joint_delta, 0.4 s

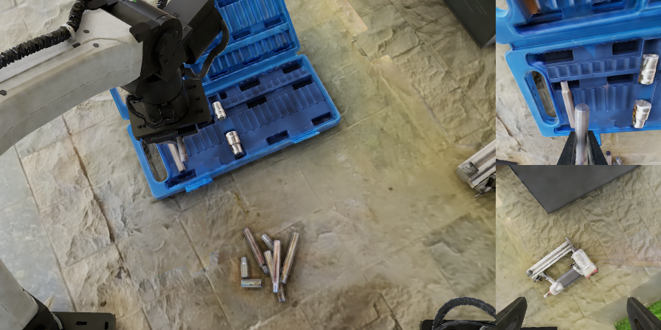R joints -41 90 111 -87 -18 -36, 277 -482 322, 48 -2 -87, -3 -100 1, 94. L joints -33 107 79 -63 0 -49, 283 130 78, -2 1 -100, 29 -96 -2, 11. Camera -1 -2 716, 35 4 -94, 2 -100 -4

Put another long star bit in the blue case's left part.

L500518454575502419489
